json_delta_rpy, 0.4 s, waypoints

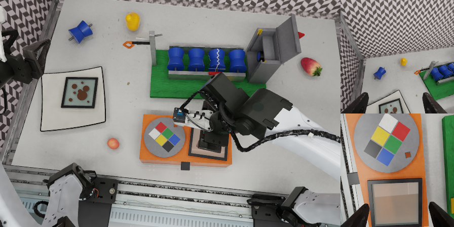R 181 -27 145, 5 33 -94, 100 -6 3, 82. L 276 369 364, 93 -20 -32, -21 -98 0, 70. Camera -11 50 799, 33 2 -94, 10 -99 1

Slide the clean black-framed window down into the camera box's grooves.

{"right": {"position": {"x": -5.3, "y": -3.8, "z": -5.5}, "rotation": {"roll": -1.9, "pitch": 1.0, "yaw": 1.0}, "grip": 0.89}, "left": {"rotation": {"roll": 0.0, "pitch": -0.1, "yaw": -0.1}}}
